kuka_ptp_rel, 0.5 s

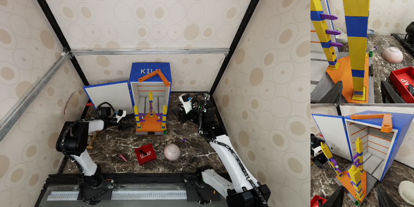R joints 14 56 57 -21 -25 -8, 301 -156 332, 71 63 -31, 65 -76 -5, 49. L joints -4 101 48 7 77 46, 331 119 147, 9 -98 -16, -100 -9 1, 59. Camera -145 -36 907, 64 0 -77, -1 -100 0

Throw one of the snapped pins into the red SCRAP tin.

R: PTP_REL {A1 -0.20, A2 -9.16, A3 -15.22, A4 6.85, A5 -6.43, A6 -1.49}
R: GRIP(50.0)
L: PTP_REL {A1 0.00, A2 0.34, A3 0.72, A4 -1.70, A5 0.09, A6 1.42}
L: GRIP(60.4)
